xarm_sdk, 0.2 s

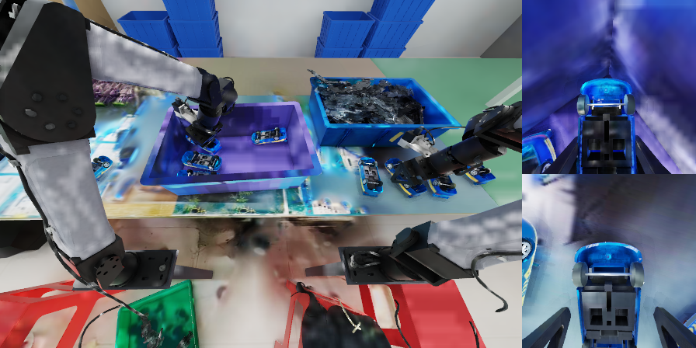R 243 -471 34, 22 6 -97, 26 -97 -1, 87. L 398 202 44, 28 43 -86, 84 -54 1, 50. Camera -23 -1 458, 55 -1 -84, -2 -100 1
right.set_servo_cartesian([242.8, -470.8, 33.8, -179.7, -13.0, 14.9])
right.set_gripper_position(801)
left.set_servo_cartesian([398.4, 201.7, 44.5, 179.5, -31.0, 57.6])
left.set_gripper_position(461)

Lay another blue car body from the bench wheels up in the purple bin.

right.set_servo_cartesian([243.1, -470.5, 33.8, -179.6, -13.1, 15.0])
right.set_gripper_position(810)
left.set_servo_cartesian([392.5, 202.8, 40.3, 181.8, -30.3, 55.8])
left.set_gripper_position(333)
